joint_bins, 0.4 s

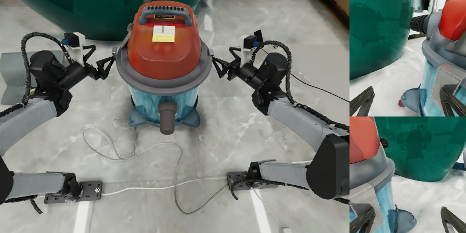R joints 5 74 44 28 -29 0, 402 -229 298, 82 57 -2, 57 -82 -1, 92. L joints -7 80 49 30 31 0, 419 209 298, 78 -62 -2, -62 -78 2, 93. Camera -83 -1 727, 48 -7 -87, -7 -100 4

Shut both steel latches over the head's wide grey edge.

133 129 129 129 133 128 254 123 129 129 128 123 128 255
